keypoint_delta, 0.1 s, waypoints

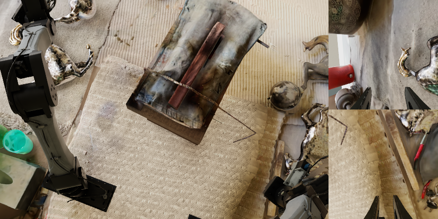R 321 1088 60, -8 96 26, 79 22 -57, 22. L -449 1033 606, -59 61 52, 61 76 -21, 49. Camera 1229, 0 96 27, 100 0 0

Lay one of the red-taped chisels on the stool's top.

R501535454509502498501499502 L500500500505503499500497502
